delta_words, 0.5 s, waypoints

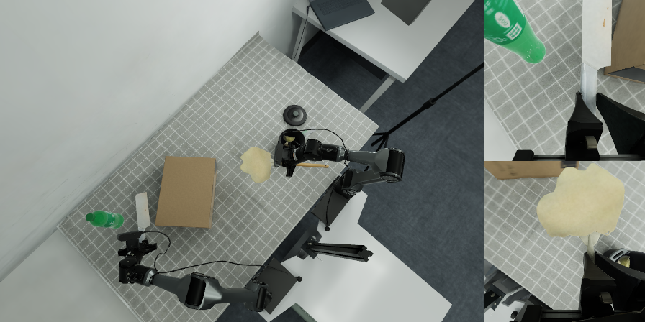R 169 1125 315, -37 93 5, 11 -1 99, 12. L -416 1189 -8, -14 90 41, 98 7 17, 27. Camera 1273, 0 96 28, 100 0 0

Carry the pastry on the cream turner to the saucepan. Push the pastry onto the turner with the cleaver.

R right 60 down 10 away 40 tipright 3 close 12 L right 2 down 62 away 2 tipnear 1 tipright 4 close 27
